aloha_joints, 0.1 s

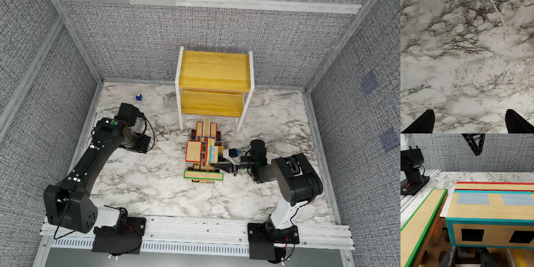R joints 15 105 28 50 -73 -27, 255 -66 95, -1 99 -14, 100 1 0, 24. L joints -10 82 71 -65 0 0, 289 251 160, 25 -4 -97, -18 -98 0, 77. Camera -91 0 981, 48 0 -88, 4 -100 2
[-0.181, 1.433, 1.236, -1.127, -0.003, -0.004, 0.83, 0.270, 1.833, 0.481, 0.878, -1.283, -0.465, 0.26]

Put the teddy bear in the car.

[-0.181, 1.433, 1.236, -1.127, -0.003, -0.004, 0.84, 0.266, 1.831, 0.473, 0.878, -1.250, -0.457, 0.00]
